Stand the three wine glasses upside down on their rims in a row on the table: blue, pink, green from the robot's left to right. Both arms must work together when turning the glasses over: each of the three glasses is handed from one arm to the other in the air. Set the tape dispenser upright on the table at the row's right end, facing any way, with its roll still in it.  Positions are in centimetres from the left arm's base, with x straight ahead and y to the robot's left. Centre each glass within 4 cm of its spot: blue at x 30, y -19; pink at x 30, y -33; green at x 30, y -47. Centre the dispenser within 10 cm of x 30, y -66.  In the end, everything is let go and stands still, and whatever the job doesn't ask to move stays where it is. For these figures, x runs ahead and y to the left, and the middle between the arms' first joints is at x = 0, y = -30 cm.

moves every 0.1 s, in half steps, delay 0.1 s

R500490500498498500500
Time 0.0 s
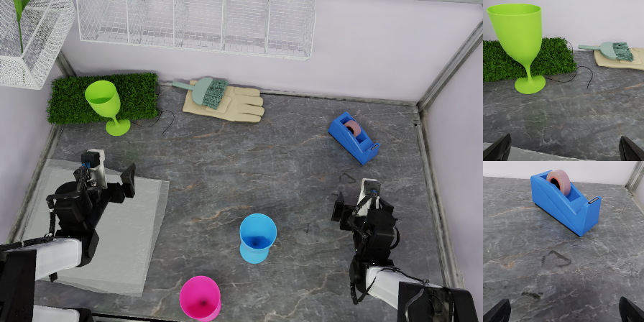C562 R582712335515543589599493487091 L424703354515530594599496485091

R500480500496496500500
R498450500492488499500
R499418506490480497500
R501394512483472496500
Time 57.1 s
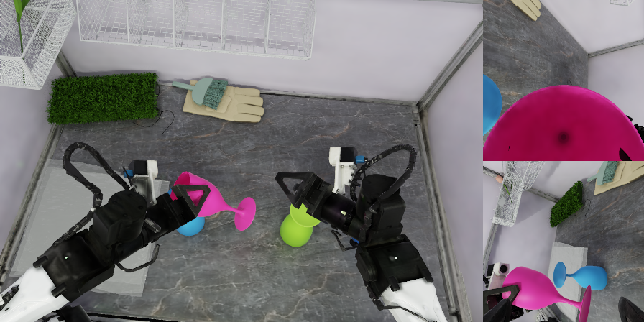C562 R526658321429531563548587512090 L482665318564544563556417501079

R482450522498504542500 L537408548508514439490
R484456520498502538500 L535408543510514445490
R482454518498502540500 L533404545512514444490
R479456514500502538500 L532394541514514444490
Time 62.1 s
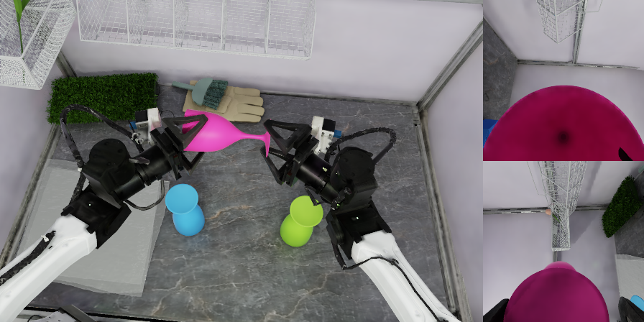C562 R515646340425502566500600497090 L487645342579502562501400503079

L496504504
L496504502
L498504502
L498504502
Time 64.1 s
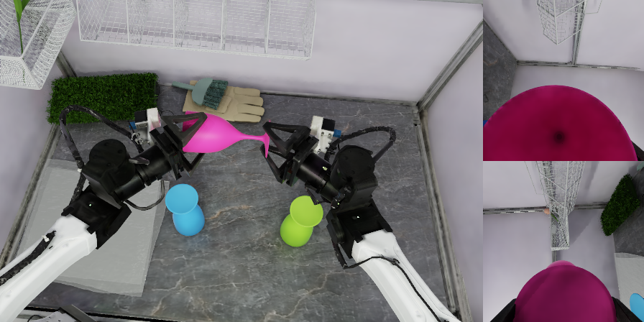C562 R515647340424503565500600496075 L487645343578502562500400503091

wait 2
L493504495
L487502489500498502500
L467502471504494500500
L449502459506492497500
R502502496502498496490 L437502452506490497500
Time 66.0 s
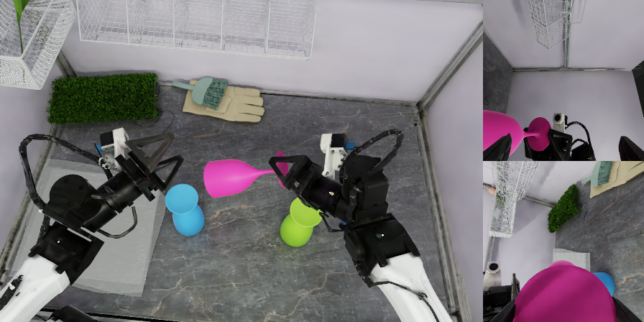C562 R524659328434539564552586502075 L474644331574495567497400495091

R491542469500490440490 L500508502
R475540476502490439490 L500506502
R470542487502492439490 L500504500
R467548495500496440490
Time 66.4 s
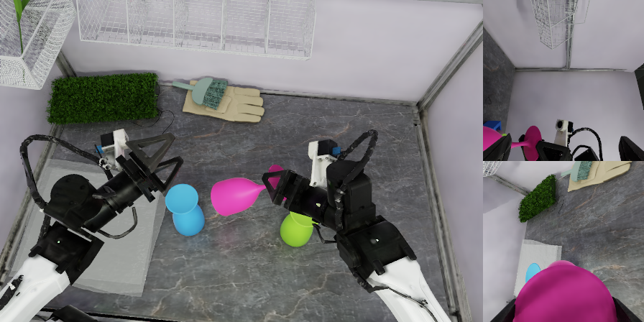C562 R521664323443554562573568508075 L473645331574496568498400497091

R468550499500498440490
R470548499500500440490
R470542501502500439490
R472540503502502438490
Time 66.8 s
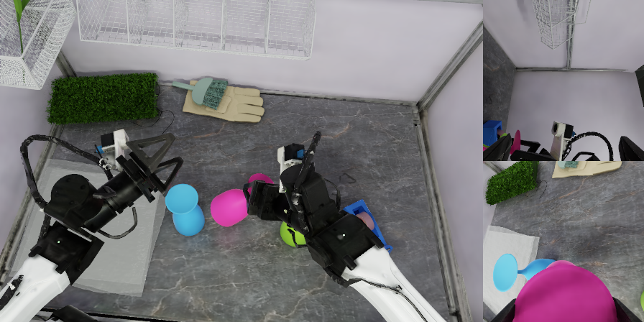C562 R514671322456566561587548512075 L473645331574497568498400497091

R474540503502502438490
R480546500500502442490
R488550499498502446490
R500554498495502454490
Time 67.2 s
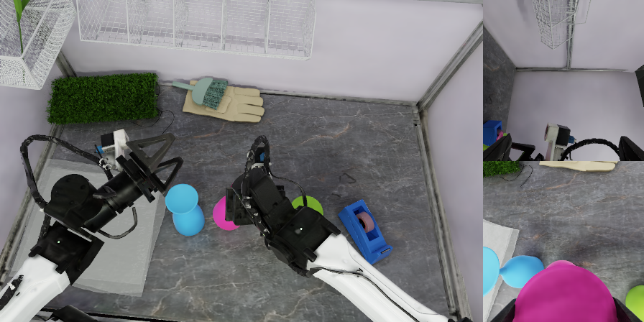C562 R506677322475575562597519515075 L473645331574497568498400497091

R506550499492502463490
R510542499493502471490
R508528499494502479490
R504522498494500485490
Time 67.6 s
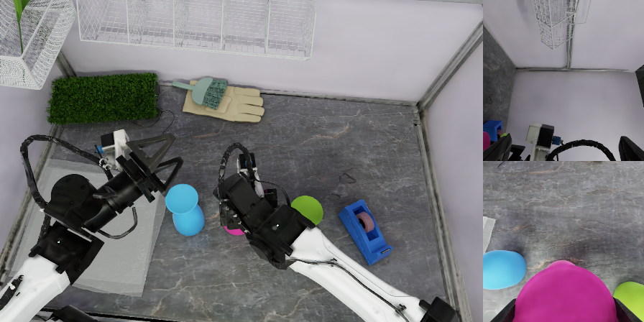C562 R506685322487579560599505515075 L473645331574497568498400497091

R502522496493500487490
R502526496493500487490
R502530496490500485490
R501528494490500485490
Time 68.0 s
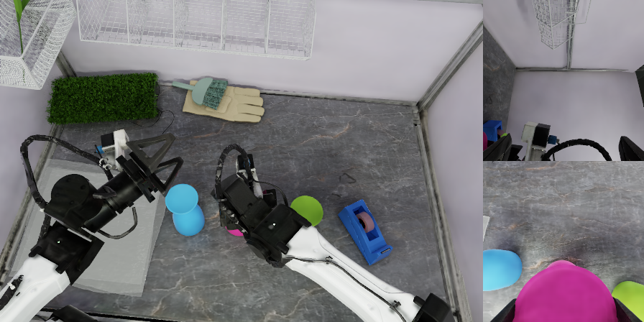C562 R506686322489579560599503514075 L473645331574497568498400497091

R501528494491500487490
R503526494493500487490
R503520494493500489490
R503518494493500489490
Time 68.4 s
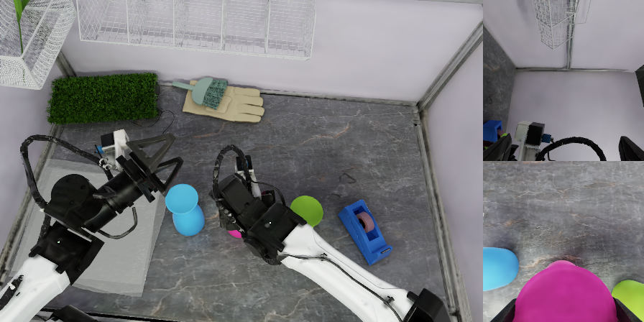C562 R506689322491581558599501514075 L473645331574497568498400497091

R503518494493500489490
R503518494493500489490
R503516494493500489490
R503516494495500488490
R503512494495500490490
R504506496497500494490
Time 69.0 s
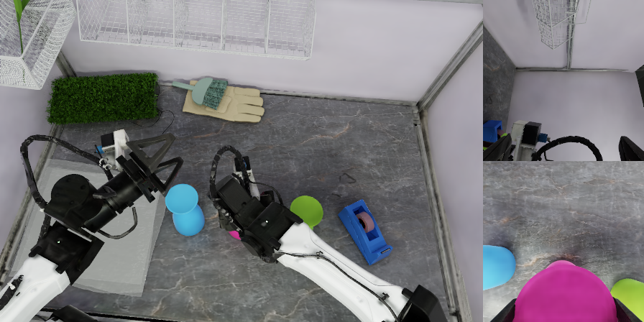C562 R506690322493582557599499514075 L473645331574497568498400497091

R504506496
R506506495
R506506495
R506506495
R506506497
R506506497
R504506498
R504506498
R504506498
R504506498498500498517
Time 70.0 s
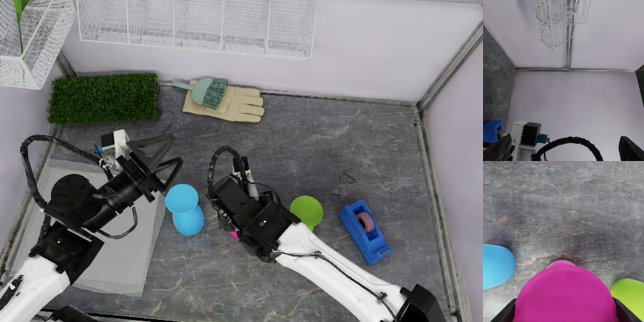C562 R506690322493582557599498515075 L473645331574497568498400497091

R504504498498500498517
R500502500498500500513
R494496505
R491492507505500506500
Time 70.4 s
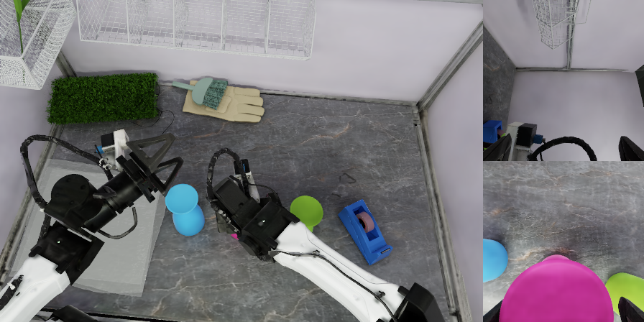C562 R507692321497584555599494514090 L473645331574497568498400497091

R491492507505500506500
R490482505507500507500
R492474501507498509500
R503452492511498513500
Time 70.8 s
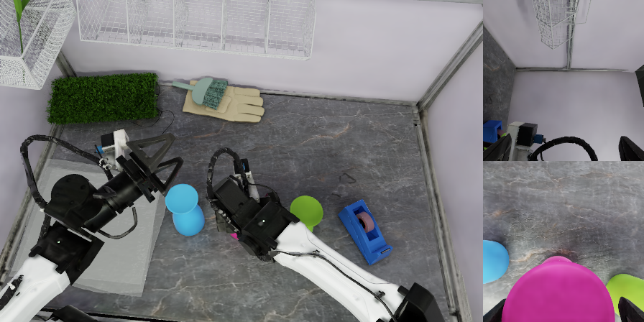C562 R507692321496583555599495514090 L473645331574497568498400497091

R510430485516500518500
R538410478520504522500
R558408476523510524500
R576428480520516520500
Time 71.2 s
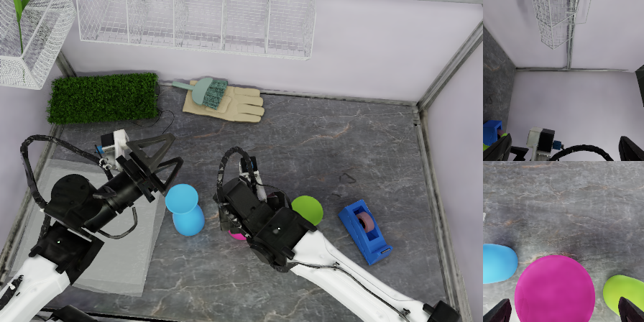C562 R509682319490578561599502514090 L473645331574497568498400497091

R587448487518520514500
R588466495513522513500
R586470495513522511500
R582470495513522511500
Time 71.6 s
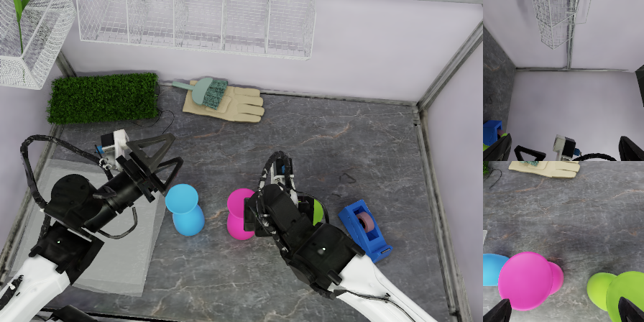C562 R522673317490572569600508506090 L473645331574497568498400497091

R576468494513520511500
R558476496511516509500
R548482495507512509500
R540490496505510508500
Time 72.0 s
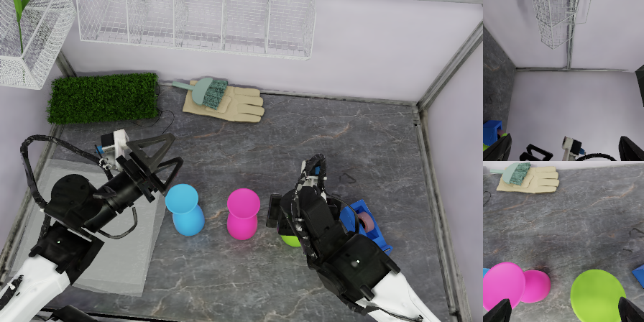C562 R533668316494567574599512497090 L473645331574497568498400497091

R538490494505510508500
R531492493505506506500
R525494491505504506500
R521496494503504506500
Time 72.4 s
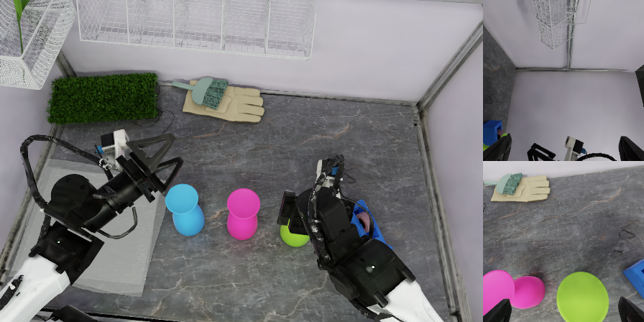C562 R539666316497565576599514492090 L473645331574497568498400497091

R517496494503502506500
R517496494503502506500
R517496492
R511498493
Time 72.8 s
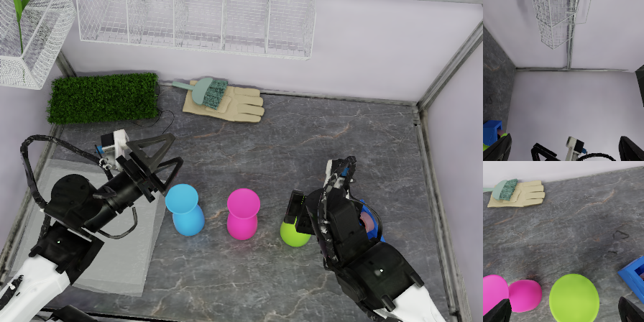C562 R542665316498564577598516489090 L473645331574497568498400497091

R505502493
R499504494
R499506494
R499504494
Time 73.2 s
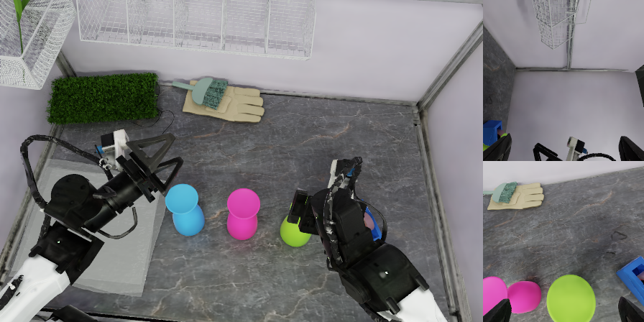C562 R543664316498563577598517488090 L473645331574497568498400497091

R499504494
R500502496
hold
hold
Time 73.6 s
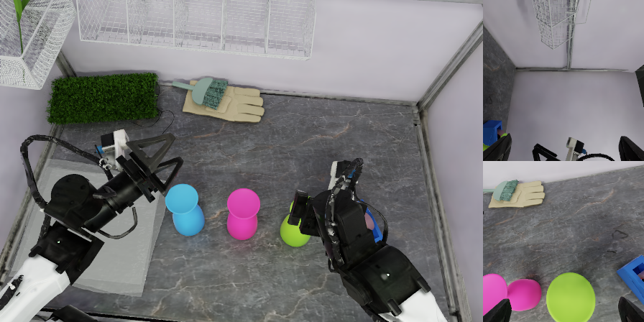C562 R543665315497564577598517489090 L473645331574497568498400497091

hold
hold
hold
hold
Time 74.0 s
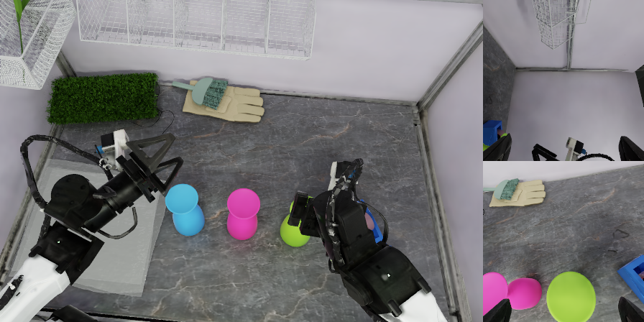C562 R543665315496564577598517490090 L473645331574497568498400497091

hold
hold
hold
hold
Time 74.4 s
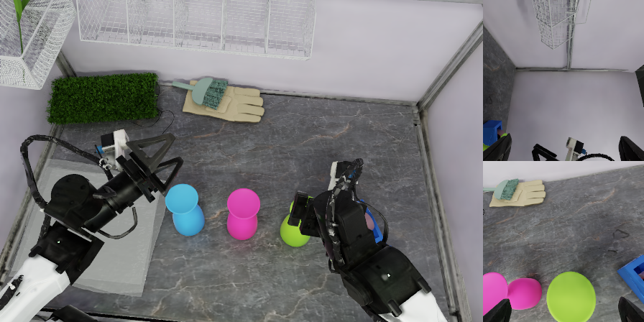C562 R543665315496564577598517490090 L473645331574497568498400497091

hold
hold
hold
hold
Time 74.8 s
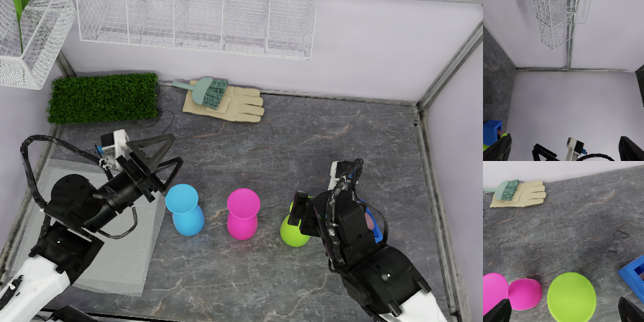C562 R543665315496564577598518490090 L473645331574497568498400497091

hold
hold
